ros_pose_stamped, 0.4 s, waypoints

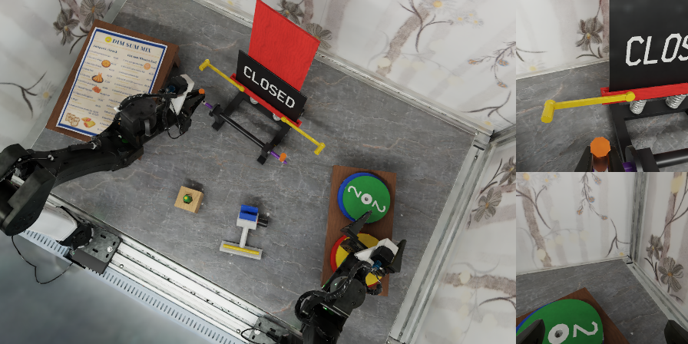R 350 -355 173, 97 -24 -7, -24 -97 -4, 95. L 448 183 133, 88 -32 -36, -34 -94 1, 14. Camera 203 -118 1022, 16 9 -98, 46 -89 -1
right_pose: {position: {x: 0.3505, y: -0.3548, z: 0.1735}, orientation: {x: 0.725, y: -0.101, z: 0.678, w: 0.069}}
right_gripper: {position: 0.0948}
left_pose: {position: {x: 0.4476, y: 0.1828, z: 0.1325}, orientation: {x: 0.812, y: -0.138, z: 0.559, w: 0.099}}
left_gripper: {position: 0.0139}

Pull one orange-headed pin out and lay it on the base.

left_pose: {position: {x: 0.4455, y: 0.1834, z: 0.1421}, orientation: {x: 0.807, y: -0.138, z: 0.566, w: 0.100}}
left_gripper: {position: 0.0000}
